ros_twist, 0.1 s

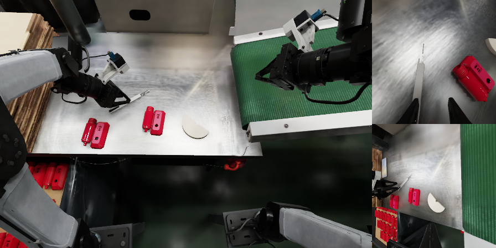R 320 -212 252, 49 42 -76, -7 -85 -52, 0. L 413 149 62, 18 -58 -79, -78 -58 25, 40. Camera 57 5 577, 43 -9 -90, -10 -99 5

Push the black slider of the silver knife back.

right_twist: {linear: {x: 0.000, y: 0.000, z: 0.000}, angular: {x: 0.00, y: 0.00, z: 0.00}}
right_gripper: {position: 0.000}
left_twist: {linear: {x: 0.017, y: 0.028, z: -0.057}, angular: {x: 0.27, y: -0.28, z: -0.19}}
left_gripper: {position: 0.040}
